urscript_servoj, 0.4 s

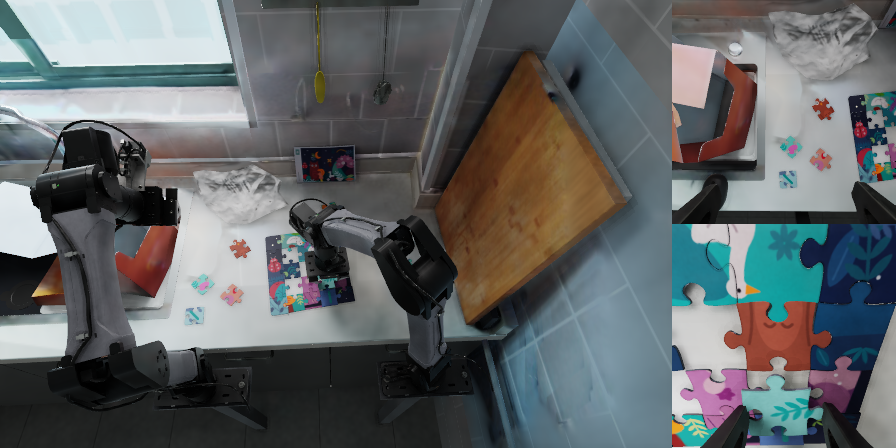R joints 39 107 71 -54 0 34, 249 -37 27, -2 0 -100, 11 -99 0, 52. L joints 13 76 99 -84 6 12, 272 301 313, 49 2 -87, 1 -100 -2, 92. Camera -163 -34 919, 54 -3 -84, -4 -100 1
servoj([0.6894, 1.8715, 1.2347, -0.9371, 0.0058, 0.5852]) # right
rq_move(112) # right
servoj([0.2323, 1.3217, 1.7259, -1.4643, 0.1076, 0.2091]) # left
rq_move(0) # left

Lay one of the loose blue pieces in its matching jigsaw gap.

servoj([0.6824, 1.8883, 1.2180, -0.9026, 0.0065, 0.5732]) # right
rq_move(124) # right
